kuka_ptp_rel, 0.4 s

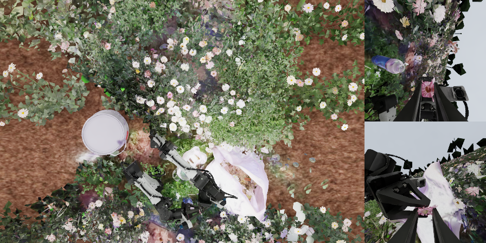R joints -50 44 30 36 -61 43, 257 -239 370, 96 21 19, 27 -88 -38, 25. L joints -40 111 129 -63 51 -52, 271 -233 375, -15 -88 -45, -7 -44 89, 23. Camera 126 266 2015, 2 -2 -100, 100 0 2

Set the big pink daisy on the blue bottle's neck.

R: PTP_REL {A1 0.34, A2 -0.11, A3 0.09, A4 -0.15, A5 -0.03, A6 0.34}
R: GRIP(28.5)
L: PTP_REL {A1 0.00, A2 0.00, A3 -0.18, A4 0.00, A5 0.18, A6 0.00}
L: GRIP(21.5)
